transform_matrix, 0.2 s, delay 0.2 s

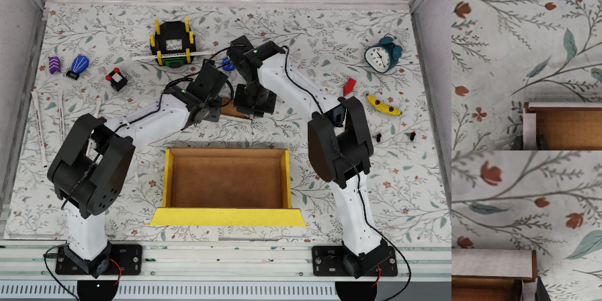R 379 -65 16, -6 2 -100, -19 -98 -1, 11. L 404 62 23, 48 -8 -88, -19 -98 -2, 9. Camera -6 11 867, 31 -1 -95, 1 -100 1
right matrix: 0.980 -0.192 -0.060 0.379 -0.191 -0.981 0.019 -0.065 -0.062 -0.007 -0.998 0.016; gripper: 0.011
left matrix: 0.858 -0.192 0.475 0.404 -0.178 -0.981 -0.076 0.062 0.481 -0.019 -0.876 0.023; gripper: 0.009

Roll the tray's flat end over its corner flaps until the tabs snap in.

right matrix: 0.976 -0.209 -0.059 0.382 -0.209 -0.978 0.012 -0.072 -0.060 0.001 -0.998 0.022; gripper: 0.000
left matrix: 0.864 -0.210 0.457 0.400 -0.193 -0.978 -0.084 0.059 0.464 -0.015 -0.886 0.021; gripper: 0.001
